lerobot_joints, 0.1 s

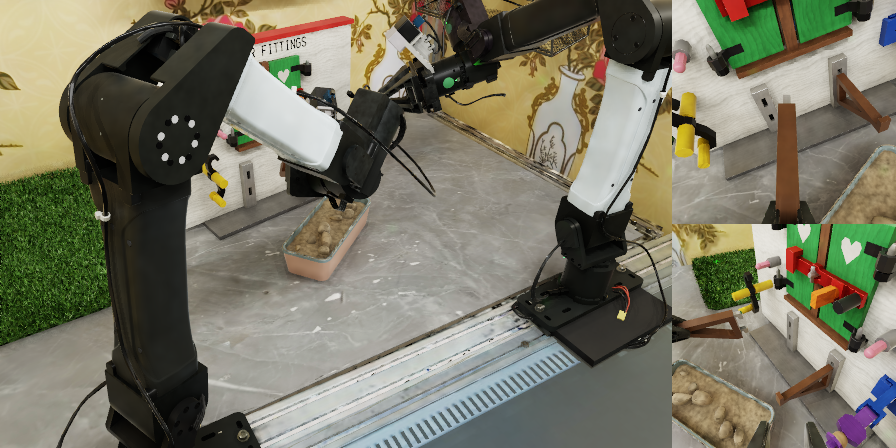R joints -5 89 59 -17 -62 -43, 369 -179 210, 37 86 -34, 92 -40 0, 19. L joints -65 99 58 -5 -55 -25, 303 2 154, 91 0 -40, -10 -97 -23, 11. Camera -355 291 545, 73 -39 -56, -47 -88 0
{"right_j1.pos": -5.0, "right_j2.pos": 88.8, "right_j3.pos": 58.8, "right_j4.pos": -16.9, "right_j5.pos": -62.3, "right_j6.pos": -42.9, "right_grip.pos": 21, "left_j1.pos": -65.3, "left_j2.pos": 99.2, "left_j3.pos": 58.4, "left_j4.pos": -4.6, "left_j5.pos": -55.4, "left_j6.pos": -25.1, "left_grip.pos": 12}

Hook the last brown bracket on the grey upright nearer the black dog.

{"right_j1.pos": -5.0, "right_j2.pos": 88.8, "right_j3.pos": 58.7, "right_j4.pos": -16.9, "right_j5.pos": -62.3, "right_j6.pos": -42.9, "right_grip.pos": 20, "left_j1.pos": -62.0, "left_j2.pos": 106.1, "left_j3.pos": 66.2, "left_j4.pos": -14.0, "left_j5.pos": -55.9, "left_j6.pos": -42.6, "left_grip.pos": 0}
